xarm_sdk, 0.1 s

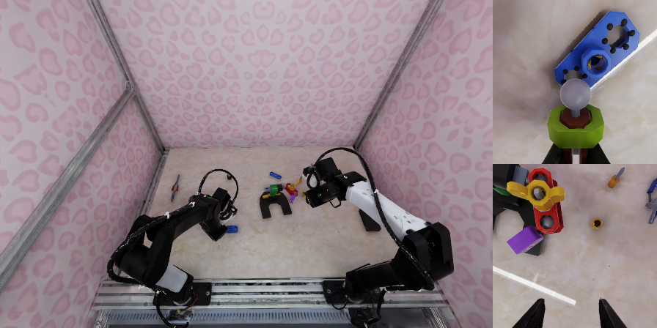R 309 -201 140, 34 11 -93, 40 -91 4, 47. L 205 201 36, -1 0 -100, -70 -71 0, 20. Camera -133 67 872, 66 0 -75, -1 -100 -1
right.set_servo_cartesian([309.2, -201.0, 140.3, 177.4, -21.0, 24.7])
right.set_gripper_position(438)
left.set_servo_cartesian([204.6, 200.6, 35.5, 179.8, 0.6, -44.6])
left.set_gripper_position(188)

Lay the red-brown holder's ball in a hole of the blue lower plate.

right.set_servo_cartesian([309.4, -201.0, 140.3, 177.4, -21.1, 24.7])
right.set_gripper_position(426)
left.set_servo_cartesian([205.5, 200.7, 26.8, 179.8, 0.5, -44.7])
left.set_gripper_position(0)
